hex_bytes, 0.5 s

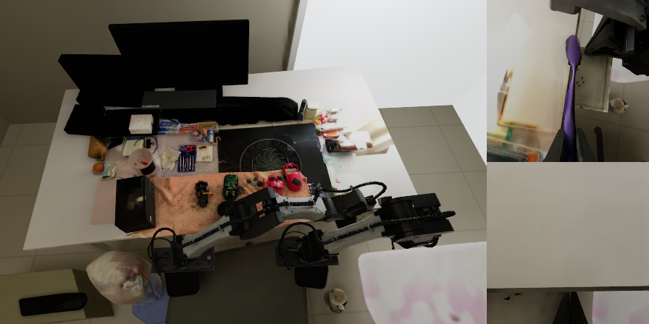R 516 1022 298, -7 80 60, 100 1 10, 2. L 384 944 299, 60 78 19, 26 3 -97, 11. Camera 968, 0 88 48, 100 0 0

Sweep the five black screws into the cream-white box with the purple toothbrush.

800800800800800800FF58603FB6219117C46ACFFF
